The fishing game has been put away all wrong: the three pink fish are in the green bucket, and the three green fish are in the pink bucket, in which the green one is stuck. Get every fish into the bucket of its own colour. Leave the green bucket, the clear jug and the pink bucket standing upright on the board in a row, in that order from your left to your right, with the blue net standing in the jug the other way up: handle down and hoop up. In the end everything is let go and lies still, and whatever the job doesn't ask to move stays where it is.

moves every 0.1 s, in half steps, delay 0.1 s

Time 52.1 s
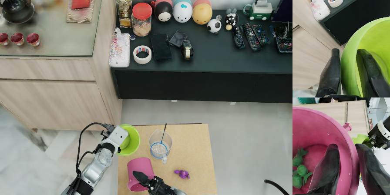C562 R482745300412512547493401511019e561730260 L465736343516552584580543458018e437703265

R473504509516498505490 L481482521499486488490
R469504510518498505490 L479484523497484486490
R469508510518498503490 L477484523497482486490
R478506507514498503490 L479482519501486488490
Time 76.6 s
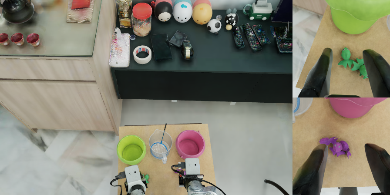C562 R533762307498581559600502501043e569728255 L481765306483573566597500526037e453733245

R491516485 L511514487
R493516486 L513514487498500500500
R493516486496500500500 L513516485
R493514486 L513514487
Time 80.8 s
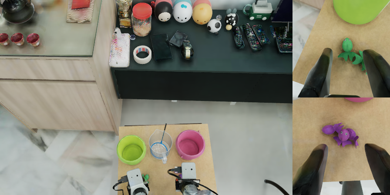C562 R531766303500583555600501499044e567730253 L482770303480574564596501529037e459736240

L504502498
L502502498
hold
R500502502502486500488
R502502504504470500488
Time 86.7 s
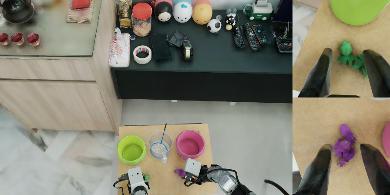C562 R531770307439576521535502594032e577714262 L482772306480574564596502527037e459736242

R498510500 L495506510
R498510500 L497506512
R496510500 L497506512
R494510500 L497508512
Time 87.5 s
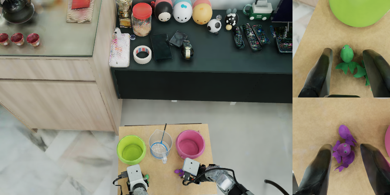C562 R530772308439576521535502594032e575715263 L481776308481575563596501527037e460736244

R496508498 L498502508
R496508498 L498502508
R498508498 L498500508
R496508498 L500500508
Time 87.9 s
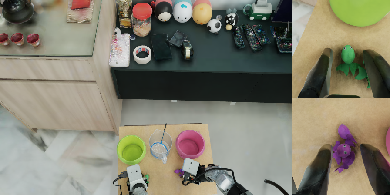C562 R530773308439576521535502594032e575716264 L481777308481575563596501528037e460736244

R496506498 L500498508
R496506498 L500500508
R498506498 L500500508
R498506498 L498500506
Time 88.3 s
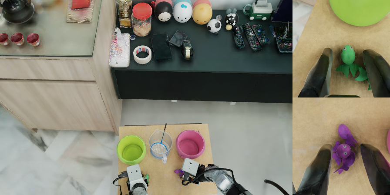C562 R530774308439576521535502593032e575716264 L481778308481575563596501528037e460736244

R496506498 L500500506
R496506496 L500500506
R496506498 L500502506
R496506498 L500502506
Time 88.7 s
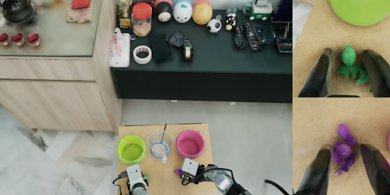C562 R530774308439576522535502593032e574717264 L481778308481575564596501528038e460736244

R498508496 L500502506
R498506496 L500500504
R498504496
R496504496500498498495 L502498502500500500495
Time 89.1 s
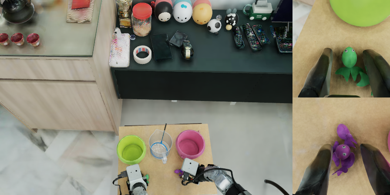C562 R530774309439576522535502593032e574717264 L481779309481575564596501528038e460736244

R496504496500498500495 L502498504500500500495
R496504494498498500490 L500498502500500502490
R496502496498498500490 L500498502500500500490
R498504496498500500490 L500498504502500500490
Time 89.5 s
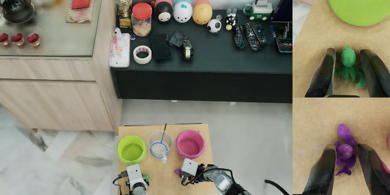C562 R529774309439576522535501594021e574717264 L481779309481575564596501528026e461736244

R498504496498500500490 L500498504502500500490
R498504494498500500492 L500498504500500500490
R498504494498500500492 L500496504502500500491
R498504494498500500495 L500496504502500500492
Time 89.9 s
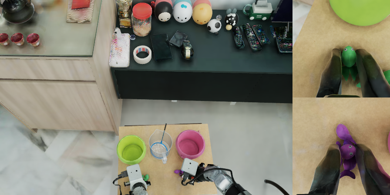C562 R529774309439576522535501594018e574717264 L481779309481575564596501528017e461736244

R498504494498500500505 L500496504502500500495
R498504494 L500496502500500500495
R498504494 L500496502500500500505
R498504494 L502496502
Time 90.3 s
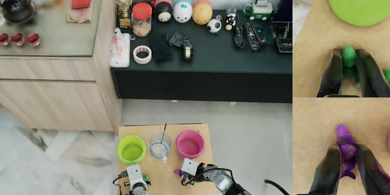C562 R529774309439576522535501594018e574717264 L481779309481575563596502528017e461736244

R498504494 L502496504
R498504494 L502496504
R500504494 L502496504
R500504494
R500504494
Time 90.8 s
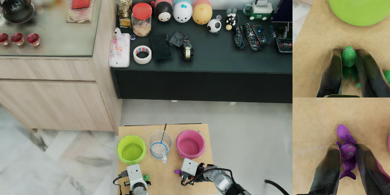C562 R529774309439576522535501594018e574717264 L481779309481575564596502527017e461736245

R500504496
R500504496
R500504496
R500504496
R500504496
R500504496
R500504496
R500504496
R500504496
R500504496
R500492496 L500488500
R500480494 L500474500
R500472494 L502466500
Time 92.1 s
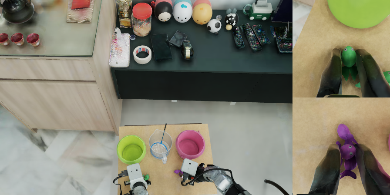C562 R530773307440578520534502594018e575716264 L482776309481575564596501528017e460736245

R498464498 L500464500
R498472504 L500476498
R496480506 L498490500
R498488508 L498498500
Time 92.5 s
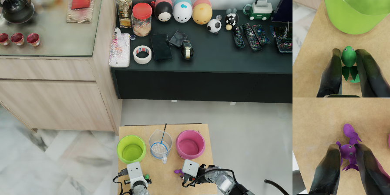C562 R530771306440578520534503594018e576714263 L482772309481575564596500527017e460735245

R499490510
R499490510
R499490510
R499490510
R499490510
R499490510
R499490510
R500492508
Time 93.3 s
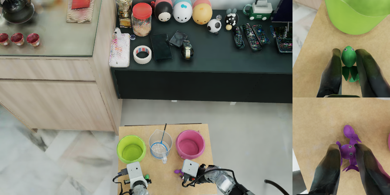C562 R530770306440577520534502594018e577714263 L482772309481575564596501528017e460735245

R500494506
R500496504
R498496504
hold
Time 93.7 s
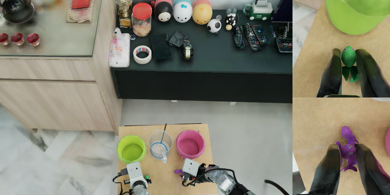C562 R530770307440577521535502594018e577714263 L482772309481575564596501528017e460735246

hold
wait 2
R500476496500502498500 L498480498
R500452492500506498500 L498462496500504500500
R500436504498520498500 L501442490500514500500
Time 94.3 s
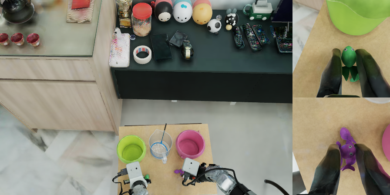C562 R530766307441577523536501593018e578712263 L481769309481575564596501527017e458735246

R499432518496532496500 L501436486500524498500
R504432528494538494500 L499432482500532498500
R510436529492540494500 L499432482498536498500
R514444529490542493500 L501436488498536498500
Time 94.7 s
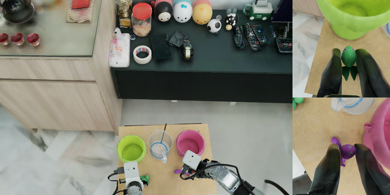C562 R531752313451580535558500581018e578707266 L479756306493574566600502508017e451731247

R516448531490544493500 L502442496498536496500e463472518
R515470527492534496500 L499462510498530496500
R517490523492528498500 L499478522498524496500
R519500523494524498500 L496490528496518498500
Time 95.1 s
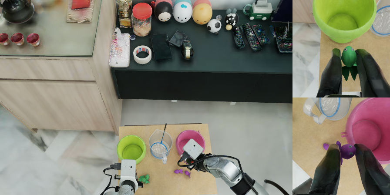C562 R533747318460582540572501570018e577706269 L480749308505574567600501491017e445727251

R517498525496522498500 L494496530496514498500
R511498519498516498500 L493500520496508498500
R509500517498514498500 L493500520496506500500
R509502517496514498500 L493498524498508500500
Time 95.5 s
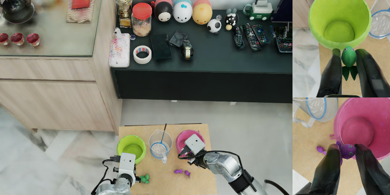C562 R535747321465584543579501562018e575706271 L479748312510575565599501484017e444724254

R511502519496516498500 L492496528498508500500
R511502519496514498500 L491498524498508500500
R511502517498514500500 L489498523498506500500
R509500515498512500500 L489498521500504500500e505498510
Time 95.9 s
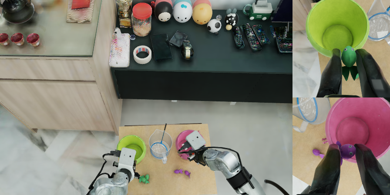C562 R536747324471585544584501554018e573707272 L480748316516576563597500476017e443722258

R505500510498510500500 L489496519500502500500e508502508
R505500510498508500500 L489496519500502500500
R505500510500508500500 L487494519500502500500
R505500512500508500500 L489496519500502500500
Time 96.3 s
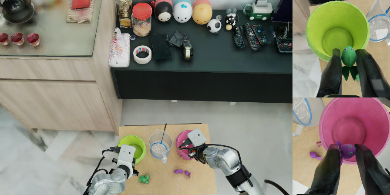C562 R538747326473585545587501550018e572707273 L479747318518576562596500472017e444721259

R503500510498508500500 L489496517
R503500510498506500500 L489496517502500500500
R504500508498506500500 L489498515500502500500
R502500508 L489498513
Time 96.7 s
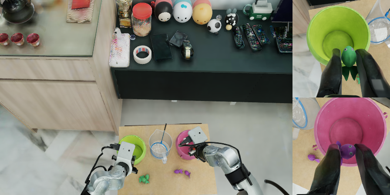C562 R538747327475586545588501547018e571707274 L479747320520576562595500470017e444720260

R502500506500506500500 L489498511e506500506
R502500506 L491496512500500500500
R500500506 L489494513
R502502504498504500500 L489494513
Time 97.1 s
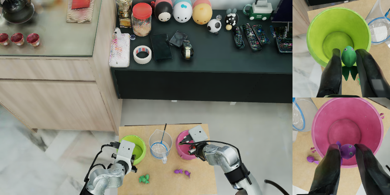C562 R539747328476586545590502544018e570707274 L479747321521577561595500468017e444720261

R502500506 L489496513502498500500
R502500506500504498500 L489494513
R502500506 L489496511502500500500
R500500504500504500500 L491496512
